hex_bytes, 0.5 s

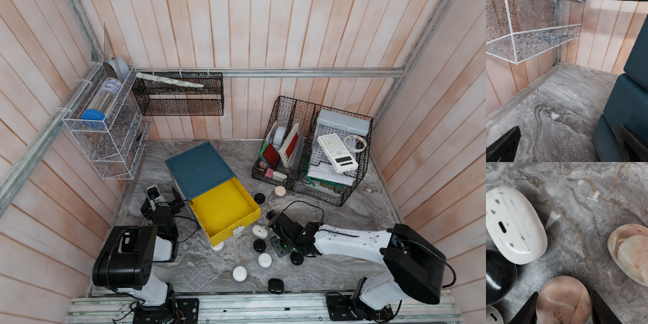R 133 869 325, -20 92 34, 86 -1 52, 51. L -312 778 468, -40 15 90, 91 -7 41, 97. Camera 888, 0 78 63, 100 0 0

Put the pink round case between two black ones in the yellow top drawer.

8928305217E17747D78FC800800800800800800000
